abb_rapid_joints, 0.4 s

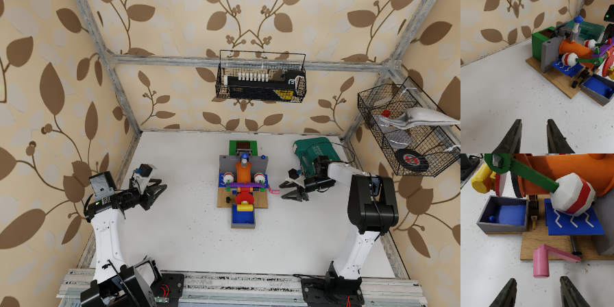R joints 0 112 72 -54 -59 -94, 336 -165 86, -3 86 -50, 100 1 -3, 46. L joints 30 59 45 -39 60 50, 273 296 216, 70 -59 -41, -65 -76 -1, 29. Camera -128 51 879, 64 1 -77, 3 -100 1
T_ROB_R: MoveAbsJ [-0.4,112.1,71.9,-54.0,-59.3,-93.6], vmax, fine, tool0;
T_ROB_R: g_MoveTo 46.1;
T_ROB_L: MoveAbsJ [30.0,58.9,45.0,-39.4,59.8,50.2], vmax, fine, tool0;
T_ROB_L: g_MoveTo 28.7;

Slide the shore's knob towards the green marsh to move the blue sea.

T_ROB_R: MoveAbsJ [2.8,110.8,68.2,-43.3,-59.6,-86.3], vmax, fine, tool0;
T_ROB_R: g_MoveTo 46.3;
T_ROB_L: g_MoveTo 30.0;
